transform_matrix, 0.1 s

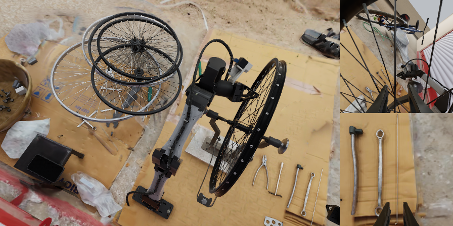R 349 -504 104, 46 1 -89, 0 -100 -1, 20. L 495 39 447, 35 -93 -13, -60 -33 73, 32. Camera 52 143 1040, 36 19 -91, 47 -88 0
right matrix: 0.890 0.005 0.455 0.349 -0.001 -1.000 0.013 -0.504 0.455 -0.012 -0.890 0.104; gripper: 0.020
left matrix: 0.723 -0.598 0.346 0.495 0.173 -0.328 -0.929 0.039 0.669 0.731 -0.134 0.447; gripper: 0.032

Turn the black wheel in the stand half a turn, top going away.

right matrix: 0.890 0.005 0.456 0.349 0.000 -1.000 0.012 -0.504 0.456 -0.011 -0.890 0.104
left matrix: 0.697 -0.615 0.368 0.499 0.182 -0.344 -0.921 0.040 0.693 0.710 -0.128 0.450
